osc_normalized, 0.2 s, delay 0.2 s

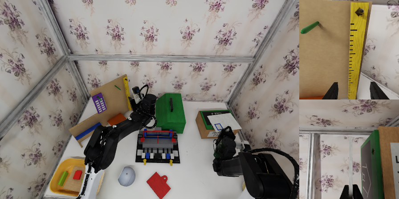R 406 -400 157, 86 -51 -3, -4 0 -100, 3. L 563 151 233, 79 60 -11, 61 -79 6, 44. Camera -55 17 851, 69 4 -72, 5 -100 -1

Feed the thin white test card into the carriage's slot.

[-0.008, 0.256, 0.191, 0.029, -0.066, 0.275, 1.00, -0.187, -0.096, 0.093, -0.266, -0.012, -0.269, 0.03]
